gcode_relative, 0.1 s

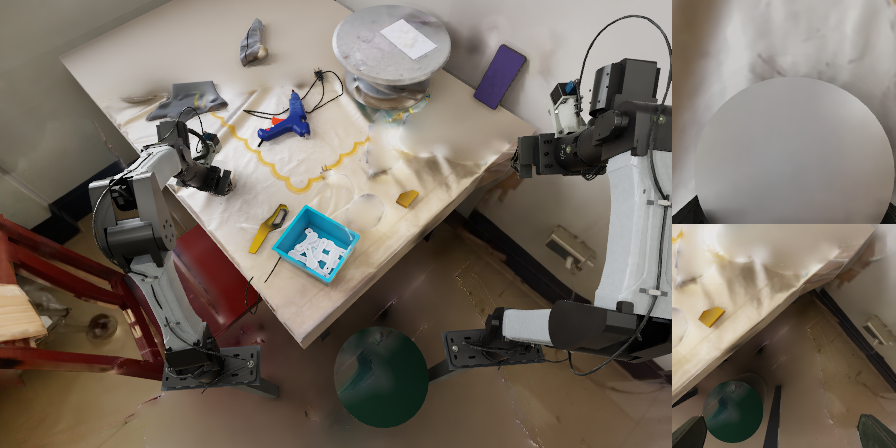R 270 -361 316, 48 -1 -88, -3 -100 0, 92. L 472 339 30, 35 -14 -93, -33 -94 2, 92. Camera -121 28 870, 47 -1 -88, -7 -100 -2

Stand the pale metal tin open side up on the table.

T2 G91 G1 X-0.1 Y-0.1 Z-0.5 A0.0 B0.0 C0.0 S92.0
